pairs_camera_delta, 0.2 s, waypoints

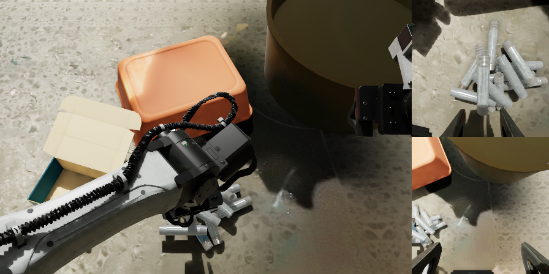R 274 -29 499, -1 6 100, 100 1 1, 94. L -35 119 621, -8 31 95, 96 -23 15, 40. Camera 720, 1 -51 -86

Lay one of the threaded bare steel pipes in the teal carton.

L: position x=+0 y=+20 z=+23 rotation rx=-0.4 ry=-0.5 rz=+0.3 grip=-1
